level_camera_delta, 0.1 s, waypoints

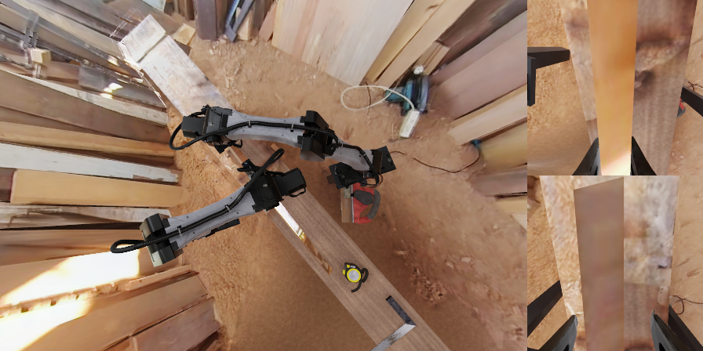R -199 753 207, -11 98 18, 80 -2 60, 63. L -61 734 17, -7 100 6, 80 2 60, 23. Camera 850, -10 99 10, 99 10 0

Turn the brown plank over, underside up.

R498470507504501504501 L501500500500501500477
